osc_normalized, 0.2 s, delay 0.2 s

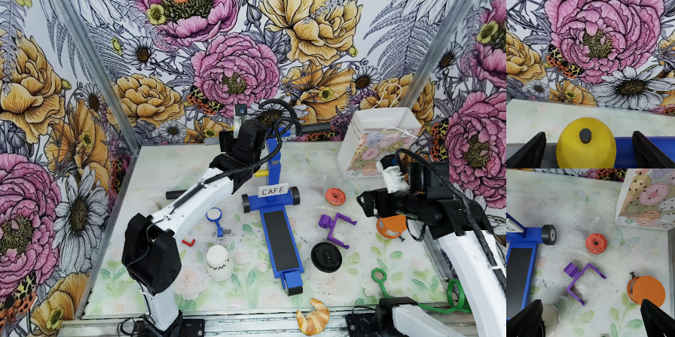R 275 -282 263, 66 12 -74, 18 -98 -1, 94. L 489 96 324, 95 15 -27, 15 -99 -1, 84. Camera -109 72 860, 64 -2 -77, -3 -100 0

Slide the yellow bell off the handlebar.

[0.000, 0.000, 0.000, 0.000, 0.000, 0.000, -1.00, 0.013, 0.011, 0.011, -0.002, -0.009, 0.001, -0.80]
